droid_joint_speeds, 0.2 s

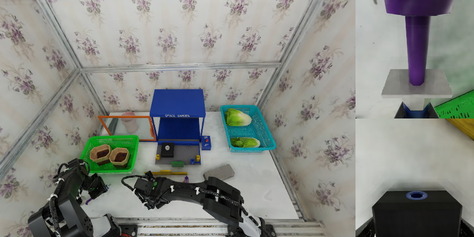R joints 73 125 91 -47 9 40, 156 117 21, 21 11 -97, 53 -85 1, 95. L joints 35 79 42 -53 10 -97, 181 396 49, 12 -13 -98, 75 66 0, 22. Camera -60 -4 860, 66 2 -75, 0 -100 -3

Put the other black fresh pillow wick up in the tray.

[0.00, 0.00, 0.01, -0.01, 0.00, -0.01, 0.29, 0.00, 0.00, 0.00, 0.00, 0.00, 0.00, 0.85]
